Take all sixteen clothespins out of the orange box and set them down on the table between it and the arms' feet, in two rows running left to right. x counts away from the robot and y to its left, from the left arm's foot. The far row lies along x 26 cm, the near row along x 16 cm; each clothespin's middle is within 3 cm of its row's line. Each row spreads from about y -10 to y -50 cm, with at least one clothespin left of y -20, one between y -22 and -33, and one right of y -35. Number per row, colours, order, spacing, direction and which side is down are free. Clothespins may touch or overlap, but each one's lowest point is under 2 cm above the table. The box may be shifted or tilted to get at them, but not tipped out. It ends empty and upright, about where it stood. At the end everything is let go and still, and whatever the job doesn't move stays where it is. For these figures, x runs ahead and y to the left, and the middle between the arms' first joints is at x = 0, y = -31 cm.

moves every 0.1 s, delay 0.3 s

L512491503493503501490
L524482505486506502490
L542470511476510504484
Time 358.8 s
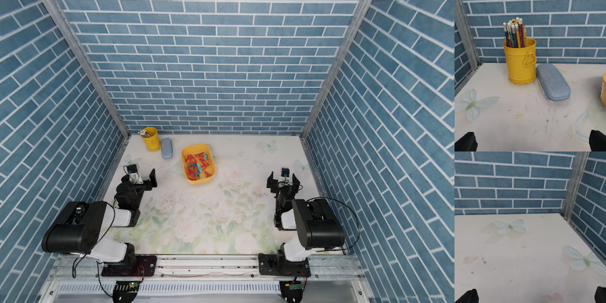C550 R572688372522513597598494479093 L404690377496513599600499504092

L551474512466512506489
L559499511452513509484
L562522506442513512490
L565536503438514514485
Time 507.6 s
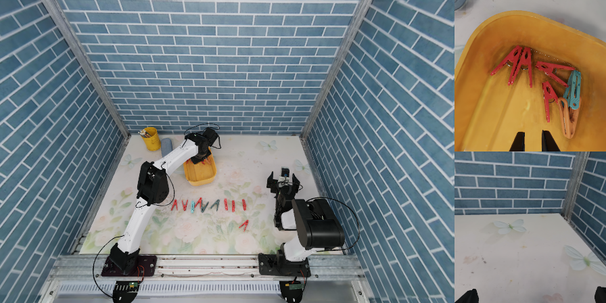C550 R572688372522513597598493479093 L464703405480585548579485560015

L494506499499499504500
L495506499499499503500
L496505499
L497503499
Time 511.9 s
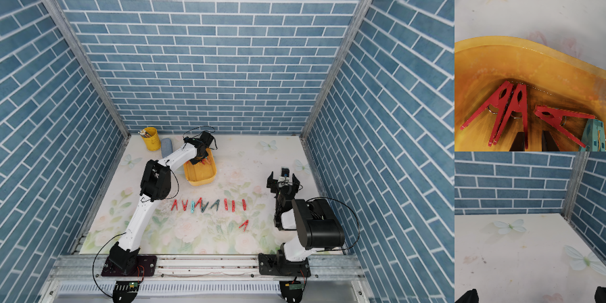C550 R572688372522513597598493479093 L459717417478583552578484560015

L499505499499500501500
L500507499
L499509498
L499509498498500501500
L499508499
L500507499498500501500
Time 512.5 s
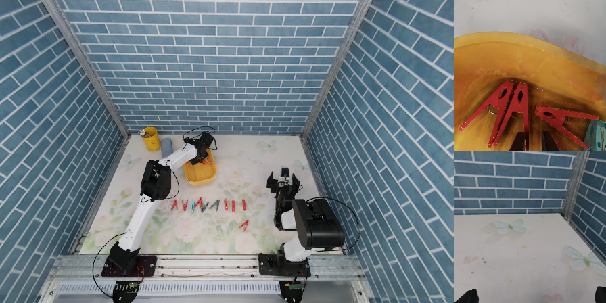C550 R572688372522513597598493479093 L459719416477583551578485560015

L500500500500500500500
hold
hold
hold
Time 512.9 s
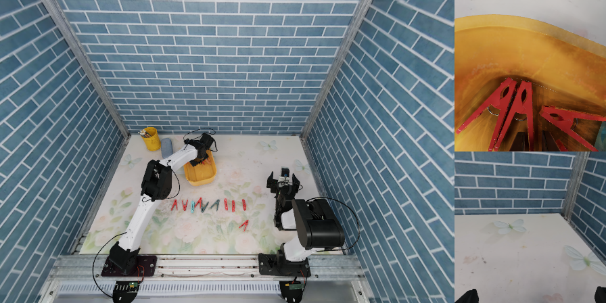C550 R572688372522513597598493479093 L458721416477584550578486560015

L500500500500500500484
L500500500500500500484
hold
hold
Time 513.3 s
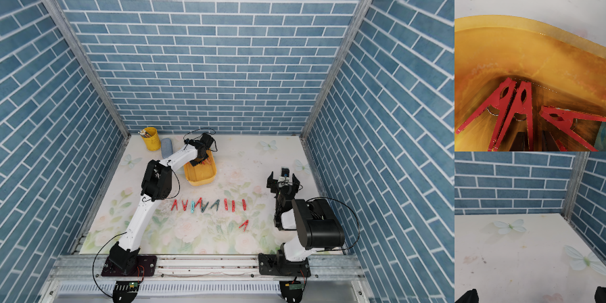C550 R572688372522513597598493479093 L458721416477584550578486560003

hold
L500501498
L500501498
L500501498
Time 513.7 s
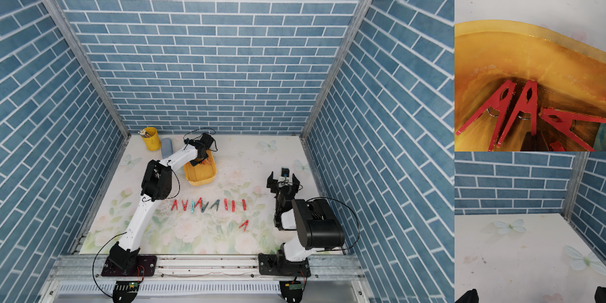C550 R572688372522513597598493479093 L458721416476583550579486560002

L500501498
L500502498
L500502498
L500501498
L500502498
L500501498
L501491500501500499499
L502481501503500498499
L504464503506500497499
L506447505509500496499
L514434489509500496499
L522423474509500496499
L533426451507500497499
L542436436506501498499
L543453426503502500499
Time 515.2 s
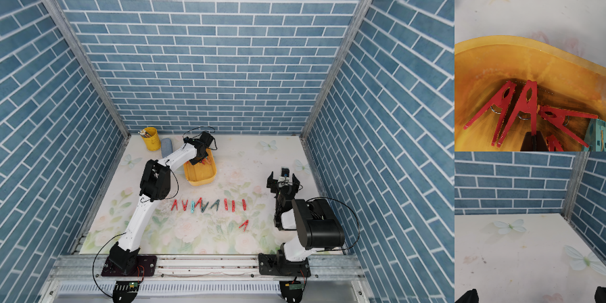C550 R572688372522513597598493479093 L459713414478582552578483560002

L539464424501503501499
L534470426500504501499
L531471427499505501499
L532473427499507500499
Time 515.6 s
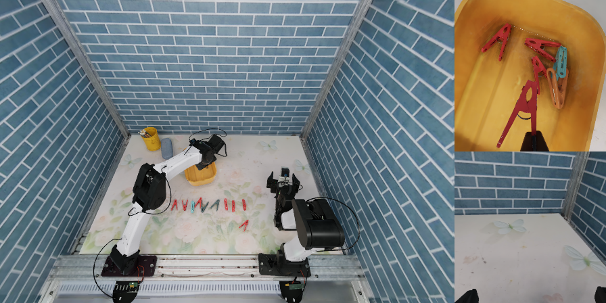C550 R572688372522513597598493479093 L474701395483582554582481554002

L533475426499509500499
L533481424498510500499
L534485423497511500499
L533491424497511499499
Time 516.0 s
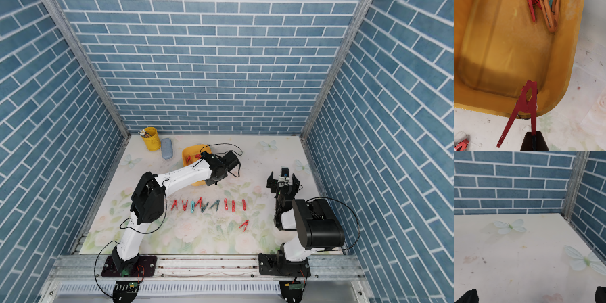C550 R572688372522513597598493479093 L489698368488585552589485544002

L533496424496511499499
L531505426496511499499
L532512429496510498499
L525524442496509499499
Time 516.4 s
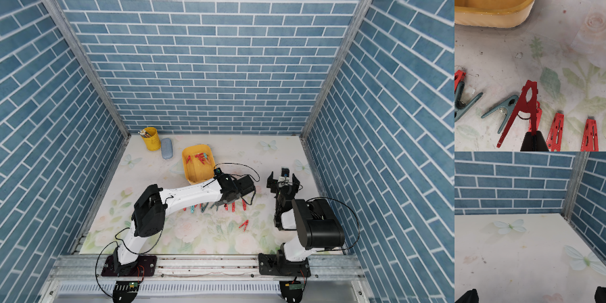C550 R572688372522513597598493479093 L503700342495587550595489529002

L521534455497507499499
L513538473498504500499
L509535486499502499499
L507525494
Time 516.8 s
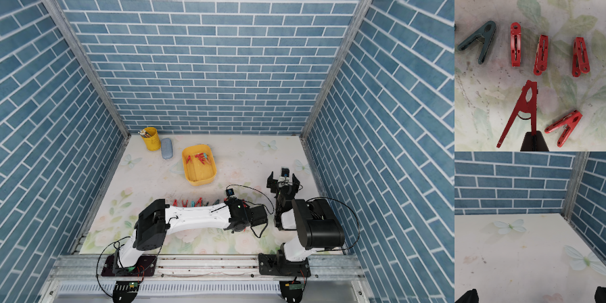C550 R572688372522513597598493479093 L513706320503589546598489515002

L507517496500500497499
L506509498501500497499
L505505498
L502503498501499499515
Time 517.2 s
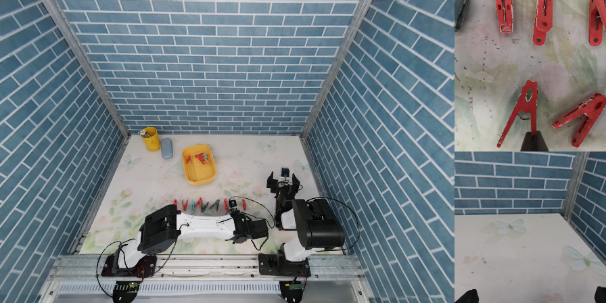C550 R572688372522513597598493479093 L513717318503589545599490514002

L502501498500499500515
L500500498500499500511
L500499498
L500498498
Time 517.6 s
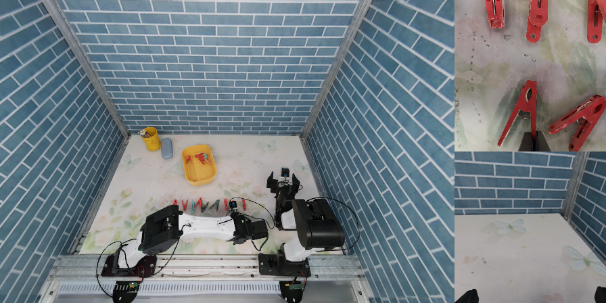C550 R572688372522513597598493479093 L515719318505589545598488514015

L500498498
L499498498
L499498498
L499498498
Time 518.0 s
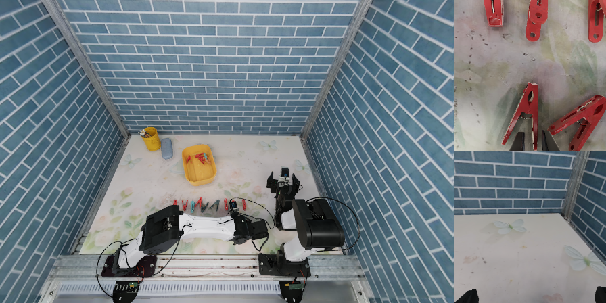C550 R572688372522513597598493479093 L515719318505589545598488514015

L499498499
hold
hold
hold
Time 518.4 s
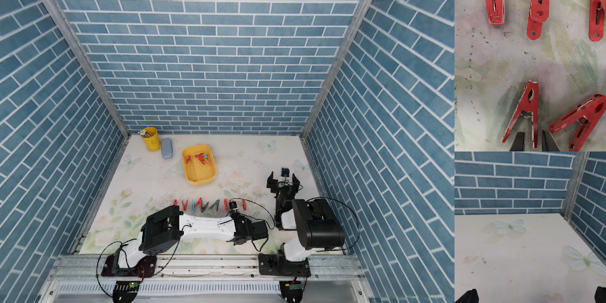C550 R572688372522513597598493479093 L515719317505589545598488515015

L501498501
L502498501
L502498501
L502498501
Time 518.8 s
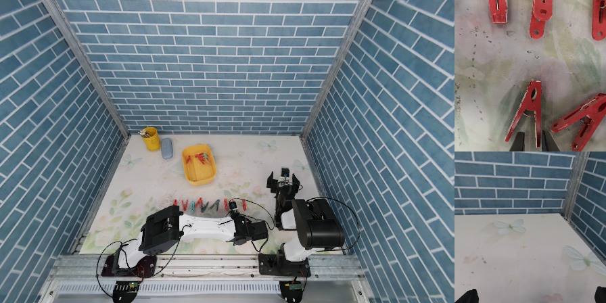C550 R572688372522513597598493479093 L514719317504589544598488515015

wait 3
L500493499
L500486499
L492473508
L484461518501499500500
L469456538501498500500
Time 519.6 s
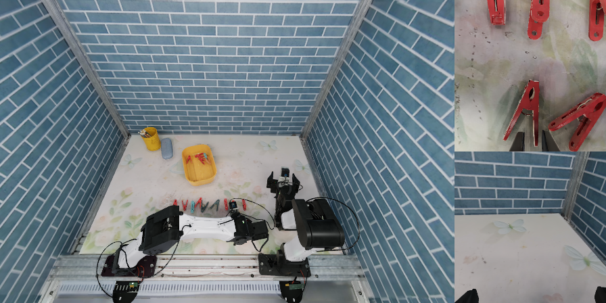C550 R572688372522513597598493479093 L515718317504589544598488515015

L459451556501497499500
L449459567500497500500
L445471567499499502500
L447483563498501503500
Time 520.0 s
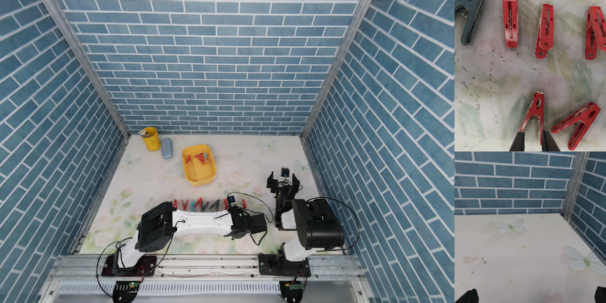C550 R572688372522513597598493479093 L509708326503589545598487518015

L450488561498502503500
L454489562499502501500
L456488564499502499500
L458487565500503498500
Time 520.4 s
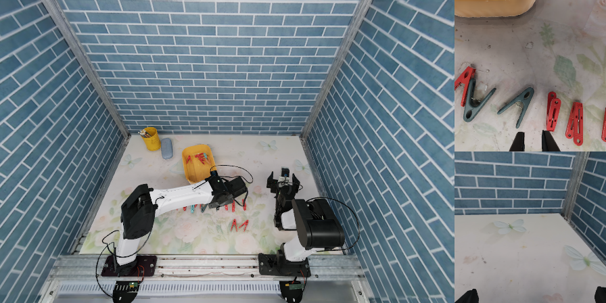C550 R572688372522513597598493479093 L490701350496589545596491526015

L460487568501503497500
L463491570502503497500
L463500570501503498500
L465510565500503500500
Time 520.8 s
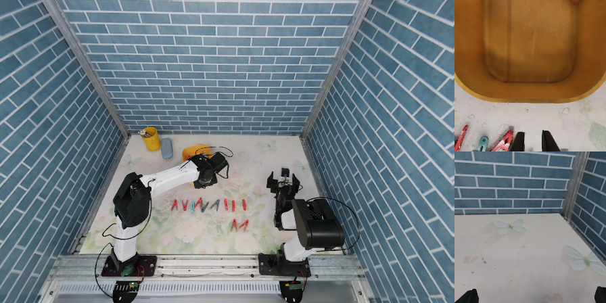C550 R572688372522513597598493479093 L474699369492590542595494530015

L467513560499504500500
L478514546500504499500
L487513535501504499500
L498514520501504499500
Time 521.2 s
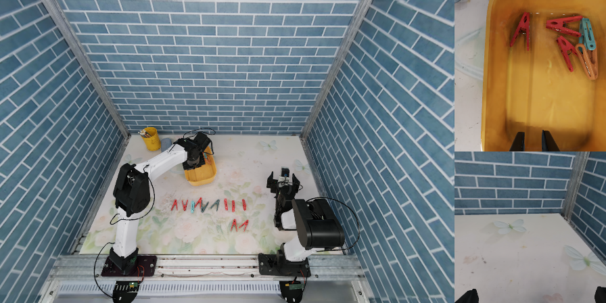C550 R572688372522513597598493479093 L458699394491590543594494534015

L506514514501504498500
L508509510502503497500
L507505509502502497500
L506501509503502497500
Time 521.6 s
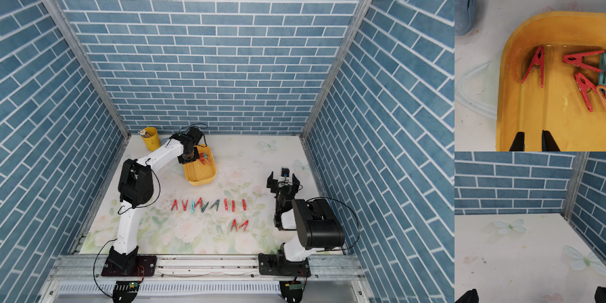C550 R572688372522513597598493479093 L453703401489590541594496534015

L506501508503502497500
L506501508502502497500
L506501507502502497500
L505501506502502498500
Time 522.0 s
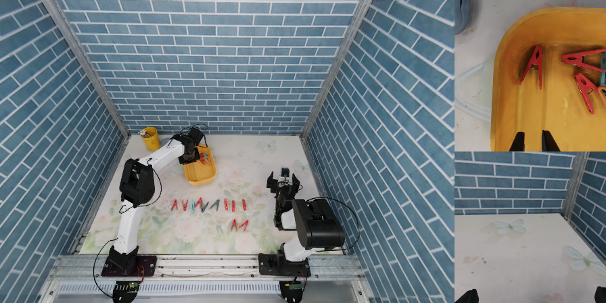C550 R572688372522513597598493479093 L453704401490590542594495533015

L504501504
L502501502
hold
L499502499
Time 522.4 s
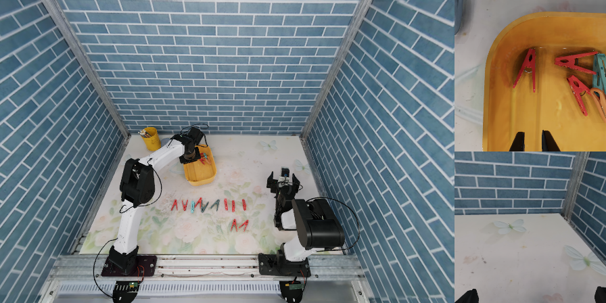C550 R572688372522513597598493479093 L455704403492590544595493532015

L499503498
L499503498
L499503498
L498503498
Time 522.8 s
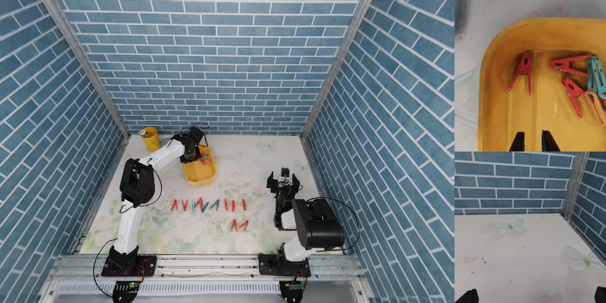C550 R572688372522513597598493479093 L455704403493589544595492531015

L498503498
L499502499
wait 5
L498507509501500499500
L496515519502500499500
L496522526504500499500
L495523530505500498500
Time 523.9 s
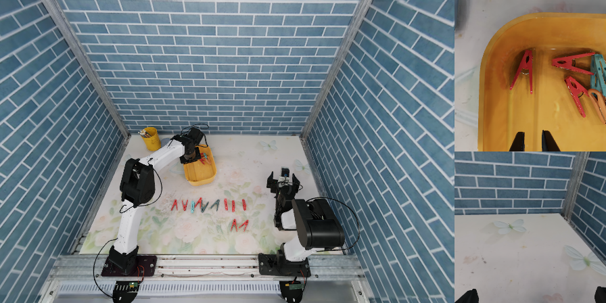C550 R572688372522513597598493479093 L455705403493590544595493531015

L497515526506500498500
L500506522506500497500
L503498517506500497500
L503495514505500497500
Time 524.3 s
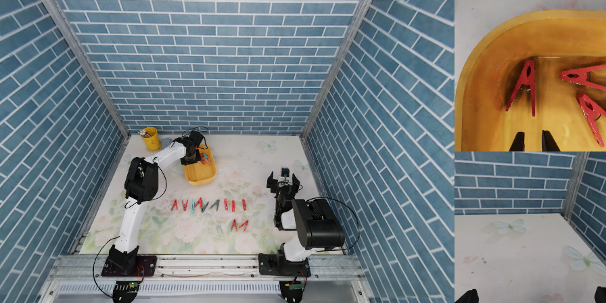C550 R572688372522513597598493479093 L453715407492590543595494531015

L502494511504500498500
L502494509504500498500
L501494508503500499500
L500494507503500499500
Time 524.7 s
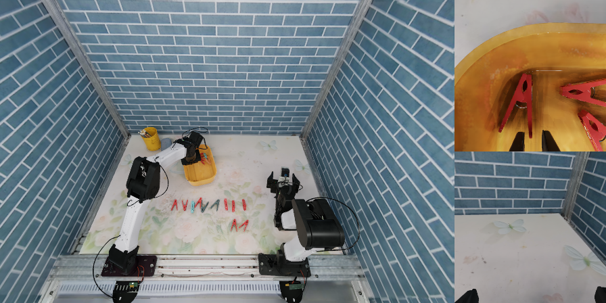C550 R572688372522513597598493479093 L453717411493589545595492531015

L500495506
L500495506
L500495505
L499496504
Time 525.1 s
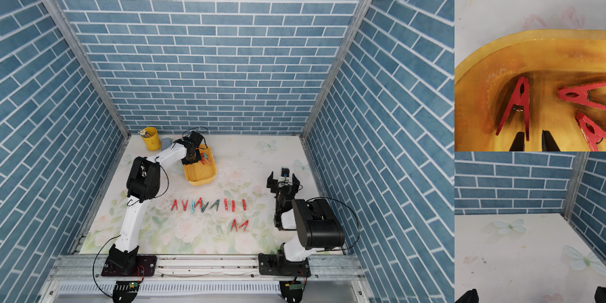C550 R572688372522513597598493479093 L453717411493588546595491530015

L499496503
L499497502
L500498501
hold
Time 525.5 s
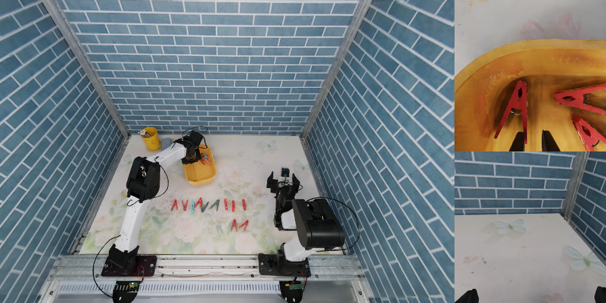C550 R572688372522513597598493479093 L453717412494588547595490531015

hold
hold
L501502499
L500505499498500500500
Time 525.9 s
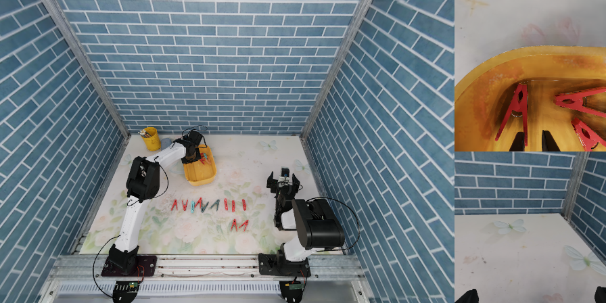C550 R572688372522513597598493479093 L453716413494588548595490531015

L500507498
L500510497
L499514495496500501500
L499515495496500501500
L499517494496500501500
L499516494496500501500
L499515494496500501500
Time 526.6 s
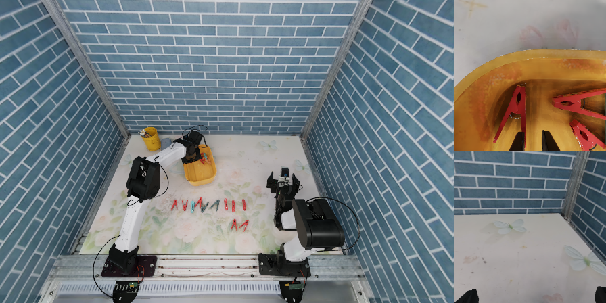C550 R572688372522513597598493479093 L453717413494588548595490531015

L499517494496500501500
L498520493495500501500
L499522493495500501500
L498525492494500501500
L500500500500500500500
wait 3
L500501499500500500484
L500501499500500500484
hold
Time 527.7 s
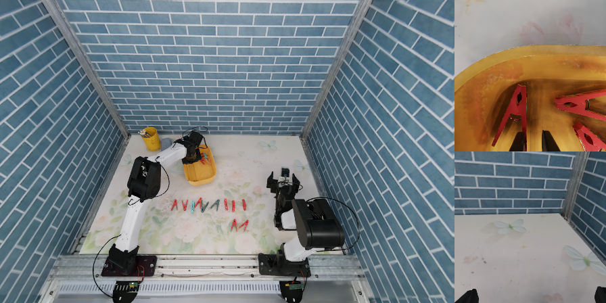C550 R572688372522513597598493479093 L453718413494588547595491531015

hold
hold
L499502499
L500502499
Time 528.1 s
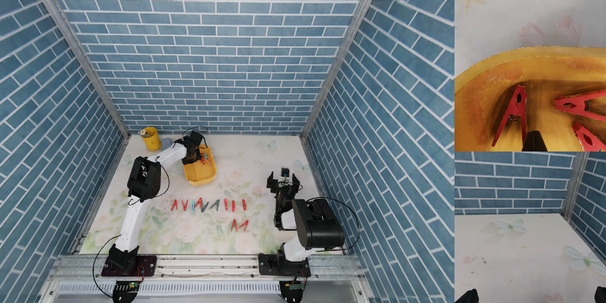C550 R572688372522513597598493479093 L453718413494588548595490531000

L499502498
L499502498
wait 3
L500494500
L500490500
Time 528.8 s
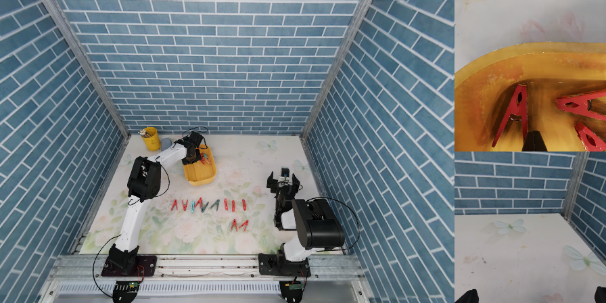C550 R572688372522513597598493479093 L453719413493588547595491531000

L501488499501497505516
L502486498502493511516
L501487499503490514512
L500495498503489516500
L495507493501490515500
L490511493499491513500
L489509495500492510500
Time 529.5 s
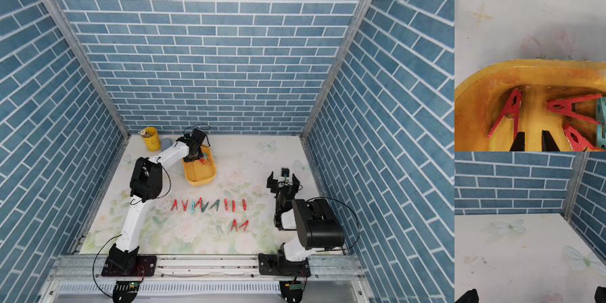C550 R572688372522513597598493479093 L455713415485585551594496535015

L492505499501494507500
L494502499501496505500
L495501500501497504500
L496501500501497503500
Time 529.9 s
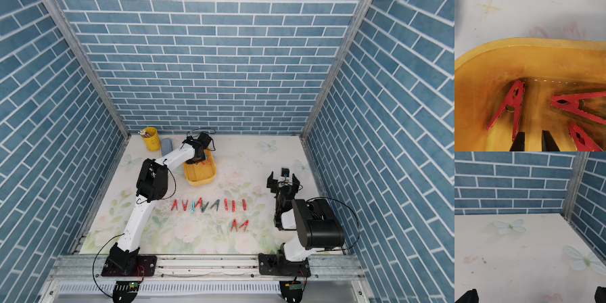C550 R572688372522513597598493479093 L454717413475584549592504540015

L497502500500497503500
L497502500500498503500
L497502500500498503500
L497502499500498503500
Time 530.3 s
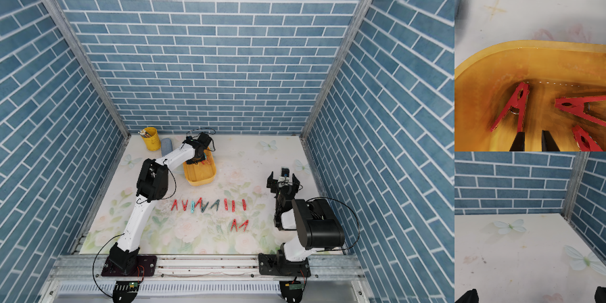C550 R572688372522513597598493479093 L454716413474583549591505541015

L498500499
hold
hold
hold
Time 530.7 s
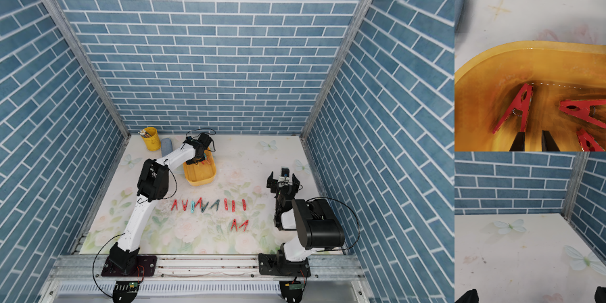C550 R572688372522513597598493479093 L452717413471583548590507543015

hold
hold
hold
hold
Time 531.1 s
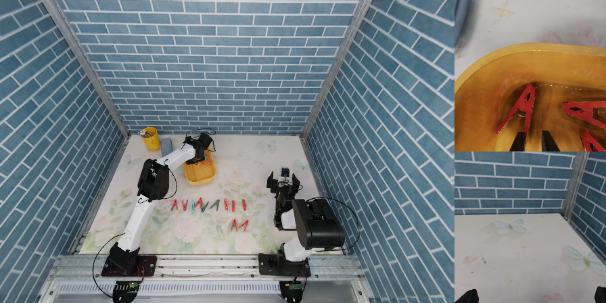C550 R572688372522513597598493479093 L452717413470582548590508543015

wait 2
L496500500
L492500499
L493500499
L495499498
L496494500
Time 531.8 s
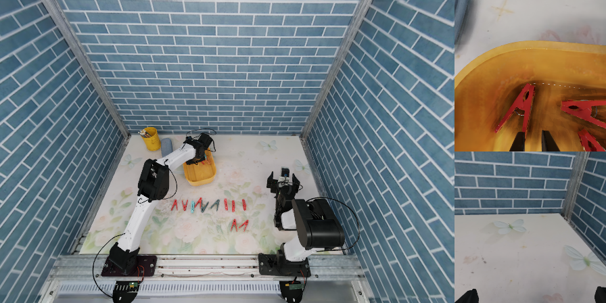C550 R572688372522513597598493479093 L452717413470582548590508543015

L496494500
L497494500
L496494500
L497495500
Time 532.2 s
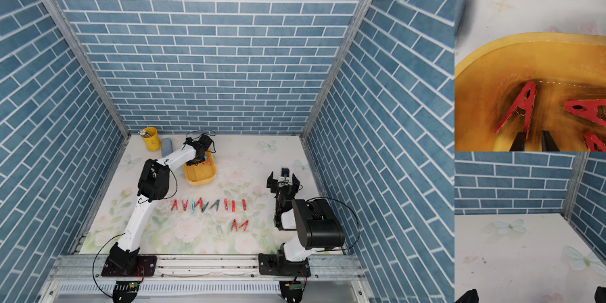C550 R572688372522513597598493479093 L452718412469582548590508543015

L497495500
L497495500
L500495500
L503493500
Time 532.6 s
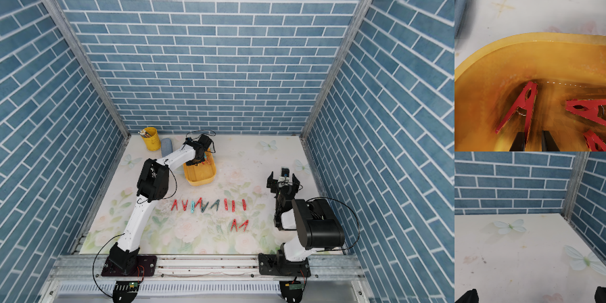C550 R572688372522513597598493479093 L451718412469582548590508543015

L505493500
L504496500
L503499500
L502501500
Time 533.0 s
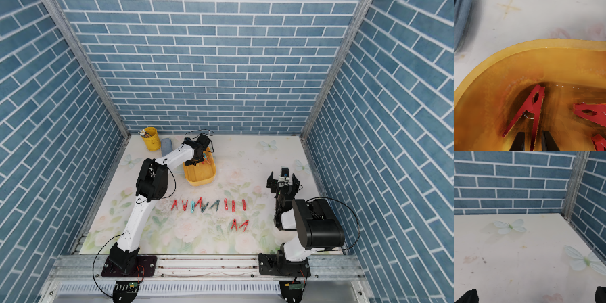C550 R572688372522513597598493479093 L450717412470582548590508543015

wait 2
L500504500
L500506499499499500500
L500508499
L500511498498500501500
L499514498
L499516498497500501500
L499519497497499501500
L499521496496499501500
L499523496496500502500
L498526496495500502500
L498529495495500502500
L498530495494499502500
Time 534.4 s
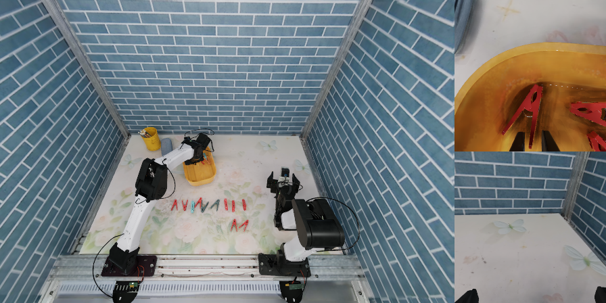C550 R572688372522513597598493479093 L451717412471583548590507543015

L498533494494499503500
L497534494494499503500
L497531494494500502500
L497529494495500502500
L497530494494500502500
L498532493494499503500
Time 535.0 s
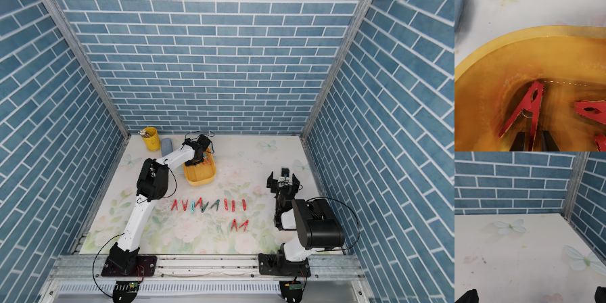C550 R572688372522513597598493479093 L450720411470583546590509542015

L497534493494499503500
L497536492493499503500
L496538492493499503500
L496540491493499503500
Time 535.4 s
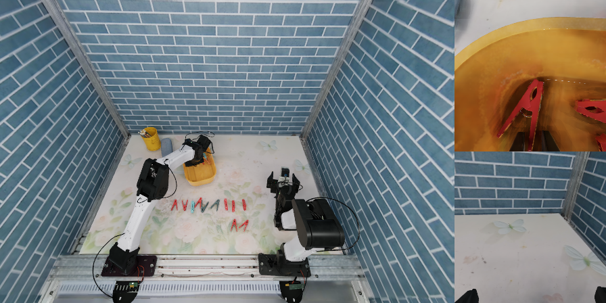C550 R572688372522513597598493479093 L451721411470584546590509542015

L500500500500500500500
hold
hold
hold
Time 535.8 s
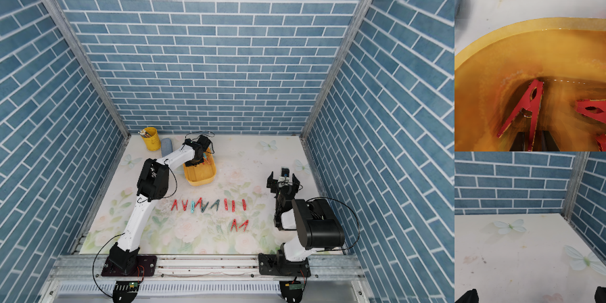C550 R572688372522513597598493479093 L451721411470584546590509542015

L500502500500500500484
L500502500500500500484
hold
hold
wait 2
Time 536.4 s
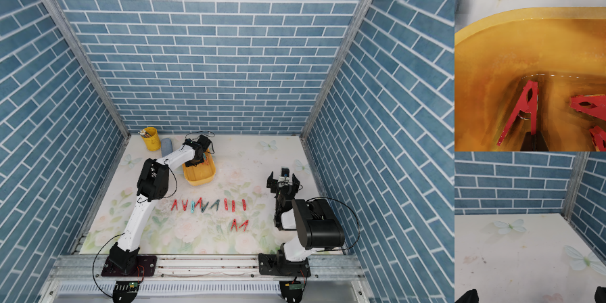C550 R572688372522513597598493479093 L451721411470584546590509542002

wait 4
L501491501502500500498
L502481503504500499498
L503464505507500498498
L504447507511500497498
L511436493509501497498
L516433477505502499498
L525447454500503501498
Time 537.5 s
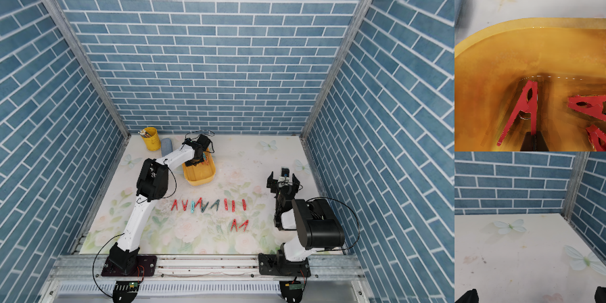C550 R572688372522513597598493479093 L451716412472583548590506542002

L529463436496503502498
L529481426494502503498
L528489424494501504498
L526494426495500503498
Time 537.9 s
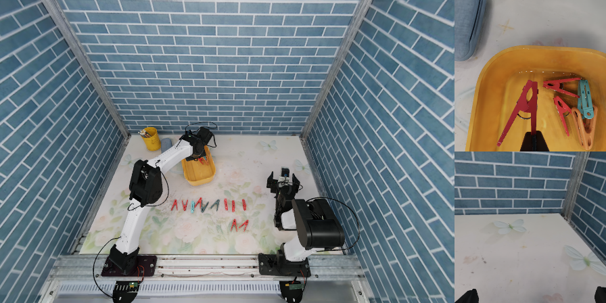C550 R572688372522513597598493479093 L460697403477581554593501538002

L525496428495500503498
L525498429496500502498
L525499429496500502498
L524503428495500502498
